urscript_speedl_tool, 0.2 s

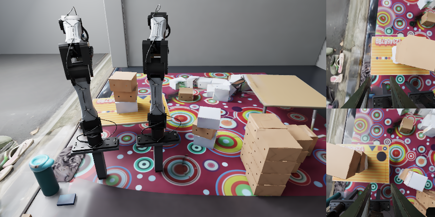R -32 311 1058, -8 88 46, 99 2 14, 42. L -394 315 1012, -2 87 49, 99 -4 10, 42. Camera 822, 0 50 87, 100 0 0

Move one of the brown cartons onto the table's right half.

speedl(in_tool([0.011, -0.060, 0.068, 0.22, -0.10, 0.20]), a=5) # right
rq_move(255) # right
speedl(in_tool([0.073, 0.077, 0.069, -0.40, 0.41, 0.26]), a=5) # left
rq_move(255) # left
